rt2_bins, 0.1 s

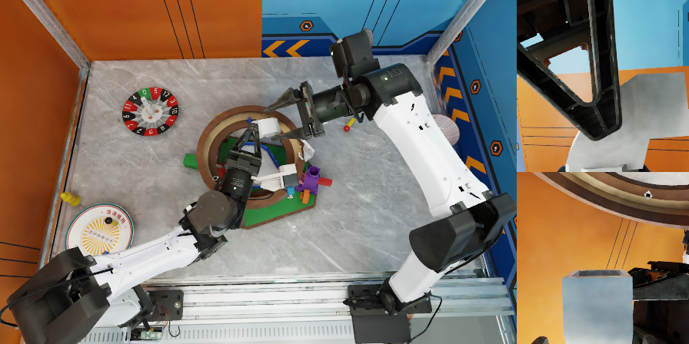R 341 -21 301, -11 91 -40, -92 -25 -31, 53. L 326 21 294, 93 -30 18, 21 7 -97, 37. Camera 33 21 837, 36 -1 -93, -3 -100 0

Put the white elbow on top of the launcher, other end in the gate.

0 128 128 128 128 128 128 107 128 128 128 128 128 128 255
